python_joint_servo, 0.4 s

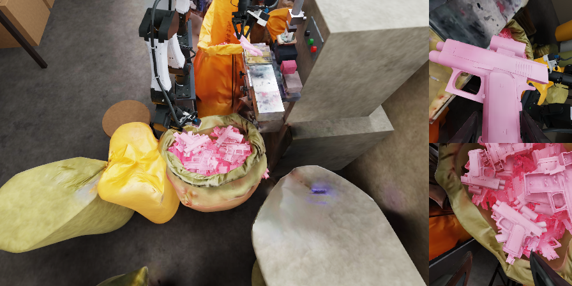R joints -105 102 35 -29 -24 -75, 13 -379 -108, 42 -1 -91, -48 -85 -21, 64. L joints -24 99 81 -59 43 13, 280 -81 112, -13 -69 -71, -63 -50 60, 46. Camera 91 -946 811, 3 45 -89, 100 -8 0
right.servo_j([-1.841, 1.782, 0.607, -0.515, -0.413, -1.306])
right.gripper.move(0.064)
left.servo_j([-0.422, 1.734, 1.417, -1.036, 0.755, 0.228])
left.gripper.move(0.046)

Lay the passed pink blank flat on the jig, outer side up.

right.servo_j([-1.898, 1.866, 0.464, -0.222, -0.206, -1.178])
left.servo_j([-0.361, 1.681, 1.329, -0.944, 0.661, 0.494])
left.gripper.move(0.018)
